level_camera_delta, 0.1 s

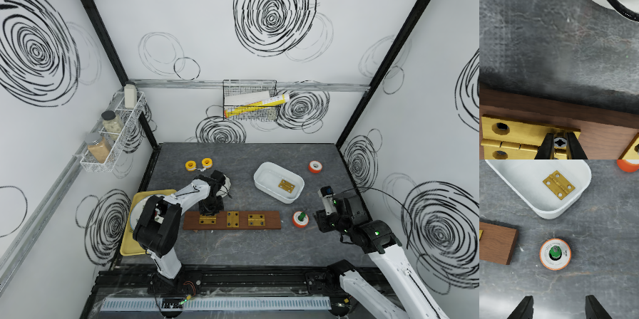R 322 704 322, -14 79 59, 97 0 23, 45. L -105 854 391, 1 100 0, 97 -1 24, 12. Camera 900, 2 77 64, 100 -2 0

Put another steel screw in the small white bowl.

R500500500500500500501 L501492499498469501499
